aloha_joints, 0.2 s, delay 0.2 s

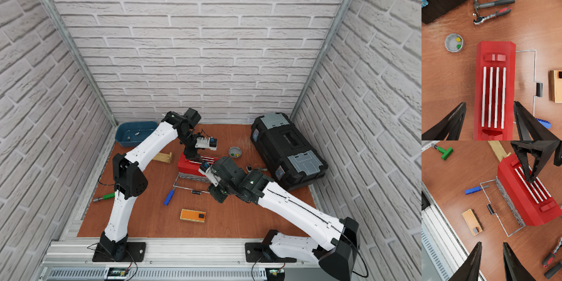R joints 50 66 60 -49 -1 -1, 194 -69 209, 35 46 -81, 78 -62 -2, 32. L joints -34 129 132 -77 20 63, 375 -18 178, 0 -42 -91, -98 18 -9, 64. Camera -123 -59 886, 64 0 -77, 0 -100 1
[-0.596, 2.259, 2.298, -1.351, 0.355, 1.106, 0.73, 0.872, 1.151, 1.054, -0.849, -0.024, -0.025, 0.37]

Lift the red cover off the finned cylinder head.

[-0.598, 2.284, 2.304, -1.374, 0.350, 1.114, 0.72, 0.882, 1.104, 1.077, -0.877, 0.011, -0.004, 0.37]
